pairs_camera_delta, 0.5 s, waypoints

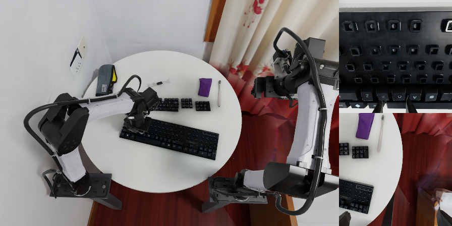R 332 -70 696, -2 7 100, 100 3 2, 92. L -134 79 907, -3 50 86, 97 22 -9, 23. Camera 869, 2 -50 -86

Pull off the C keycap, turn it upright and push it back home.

R: position x=+0 y=+0 z=+0 | L: position x=+2 y=+4 z=+1 rotation rx=-0.5 ry=-0.4 rz=-1.1 grip=-1
